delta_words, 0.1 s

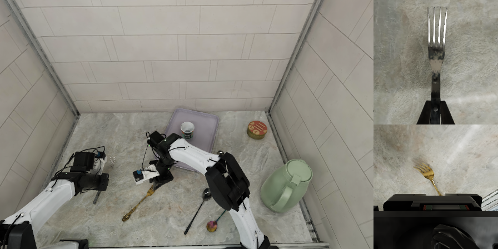R -138 800 362, -43 85 -30, 50 -4 -86, 32. L -358 820 385, 4 90 43, 99 1 -11, 11. Camera 889, 0 76 65, 100 0 0

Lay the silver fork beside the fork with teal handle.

R left 43 up 5 near 32 tipnear 5 ccw 19 tipleft 9 open 1 L left 53 up 12 away 56 tipaway 3 ccw 6 tipright 1 close 11
